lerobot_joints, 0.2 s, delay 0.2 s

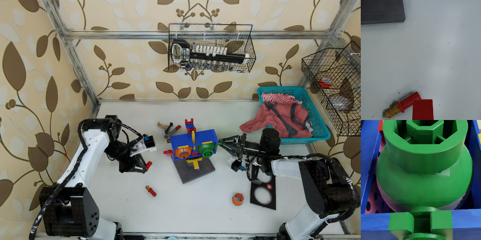R joints 8 97 38 45 -62 -95, 353 -102 161, 32 94 -10, 16 5 99, 16. L joints 0 85 75 -87 36 72, 227 203 189, -10 -58 -81, -93 -24 28, 18. Camera -120 54 893, 63 2 -78, 1 -100 -2
{"right_j1.pos": 8.4, "right_j2.pos": 97.3, "right_j3.pos": 37.8, "right_j4.pos": 45.3, "right_j5.pos": -61.9, "right_j6.pos": -95.4, "right_grip.pos": 17, "left_j1.pos": -0.5, "left_j2.pos": 85.1, "left_j3.pos": 75.3, "left_j4.pos": -87.5, "left_j5.pos": 36.2, "left_j6.pos": 72.3, "left_grip.pos": 19}

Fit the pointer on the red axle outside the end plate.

{"right_j1.pos": 8.4, "right_j2.pos": 97.3, "right_j3.pos": 37.8, "right_j4.pos": 45.3, "right_j5.pos": -61.9, "right_j6.pos": -95.4, "right_grip.pos": 14, "left_j1.pos": 8.9, "left_j2.pos": 94.1, "left_j3.pos": 61.2, "left_j4.pos": -62.3, "left_j5.pos": 70.9, "left_j6.pos": 84.3, "left_grip.pos": 0}
